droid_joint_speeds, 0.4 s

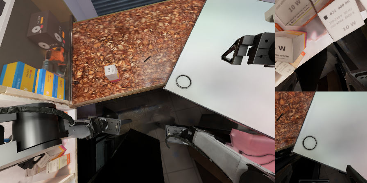R joints -13 78 99 -84 -6 -11, 276 -285 315, 46 -1 -89, -2 -100 0, 93. L joints 121 78 55 -61 4 50, -114 445 107, 0 12 -99, 94 -33 -4, 85. Camera 65 -6 567, 28 10 -95, 12 -99 -7

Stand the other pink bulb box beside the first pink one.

[0.00, 0.00, 0.00, 0.00, 0.00, 0.00, 0.00, 0.25, 0.35, 0.23, 0.12, 0.13, 0.19, 0.08]
